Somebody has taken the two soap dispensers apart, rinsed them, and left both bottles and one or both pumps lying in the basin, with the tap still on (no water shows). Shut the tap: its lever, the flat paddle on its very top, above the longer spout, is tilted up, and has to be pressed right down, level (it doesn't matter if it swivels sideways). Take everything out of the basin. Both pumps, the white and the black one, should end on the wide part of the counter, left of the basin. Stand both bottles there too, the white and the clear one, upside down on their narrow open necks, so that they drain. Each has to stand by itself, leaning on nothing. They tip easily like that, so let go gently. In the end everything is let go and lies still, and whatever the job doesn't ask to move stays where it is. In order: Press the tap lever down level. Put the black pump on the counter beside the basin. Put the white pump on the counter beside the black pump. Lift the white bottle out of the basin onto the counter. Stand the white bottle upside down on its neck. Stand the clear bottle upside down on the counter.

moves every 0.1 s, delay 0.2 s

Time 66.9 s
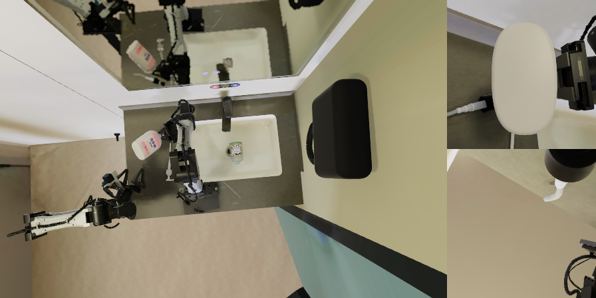C584 R424803300413546481541544420023 L409770260520537591586449501094

hold
hold
hold
L503503510
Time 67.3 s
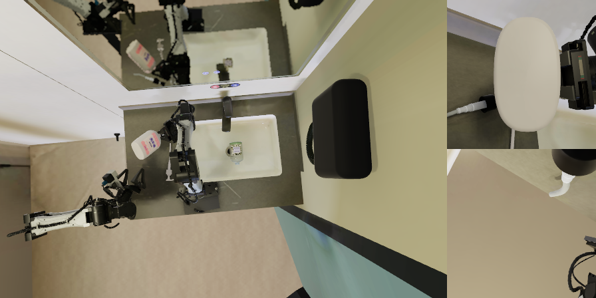C584 R423802300412544481539544419023 L409770260520537591586449501094

L505506520
L508510531
L512511537
L516509534500505497500
L519507531500506496500
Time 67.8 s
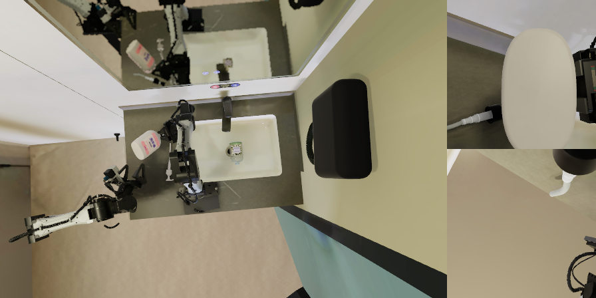C584 R423802300412544481539544420023 L409773266516537592587452504094

L518502522501507495500
L516498516501506495500
L512497511501505495500
L510498510501504496500
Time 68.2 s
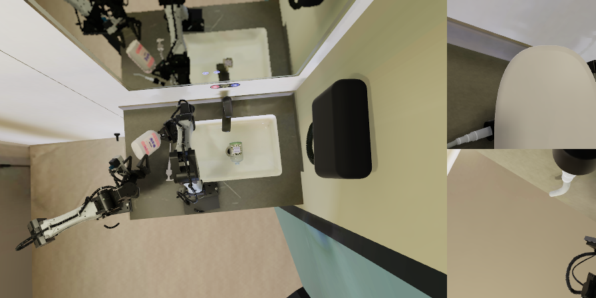C584 R423802300412544481539544420023 L411777275516538591588453504094

L508500510500503496500
L507502511500502497500
L506501511500502497500
L506501511500502497500
